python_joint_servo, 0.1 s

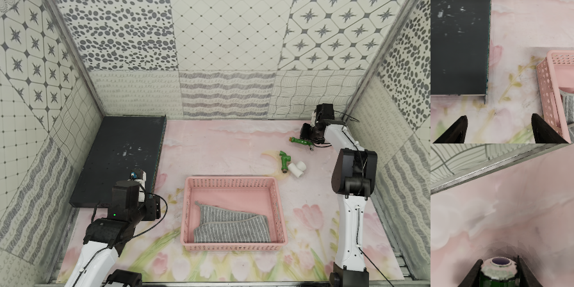R joints -7 147 125 -34 -5 13, 625 -361 22, 55 2 -84, -25 -95 -19, 37. L joints -9 44 35 -36 -4 -9, 249 274 147, 68 -7 -73, -1 -100 8, 70. Camera -117 65 886, 63 -1 -78, -1 -100 1
right.servo_j([-0.117, 2.557, 2.182, -0.597, -0.083, 0.223])
right.gripper.move(0.037)
left.servo_j([-0.155, 0.762, 0.605, -0.635, -0.063, -0.158])
left.gripper.move(0.070)

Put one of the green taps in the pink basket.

right.servo_j([-0.094, 2.459, 2.265, -0.687, -0.059, 0.244])
right.gripper.move(0.000)
left.gripper.move(0.071)
